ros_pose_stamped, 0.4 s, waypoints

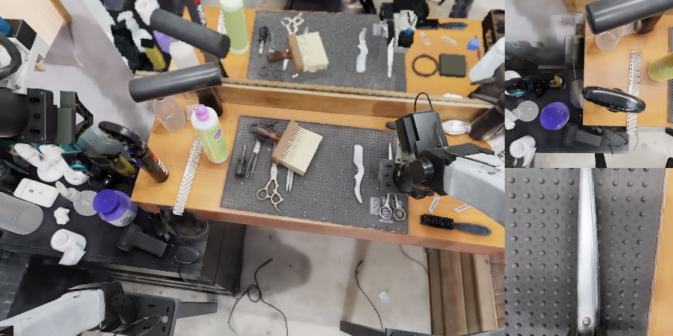R 339 -226 22, 26 0 -97, -1 -100 0, 13. L 270 355 323, 49 2 -87, 1 -100 -1, 92. Camera 55 5 714, 38 12 -92, 13 -99 -7
right_pose: {position: {x: 0.3387, y: -0.2256, z: 0.0222}, orientation: {x: 0.991, y: -0.003, z: 0.131, w: 0.002}}
right_gripper: {position: 0.0128}
left_pose: {position: {x: 0.2705, y: 0.3547, z: 0.3229}, orientation: {x: -0.968, y: -0.005, z: -0.252, w: 0.007}}
left_gripper: {position: 0.0922}

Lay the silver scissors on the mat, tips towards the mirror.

right_pose: {position: {x: 0.3532, y: -0.1868, z: 0.0774}, orientation: {x: 0.989, y: -0.004, z: 0.151, w: -0.004}}
right_gripper: {position: 0.0000}
left_pose: {position: {x: 0.2706, y: 0.3547, z: 0.3232}, orientation: {x: -0.968, y: -0.005, z: -0.253, w: 0.007}}
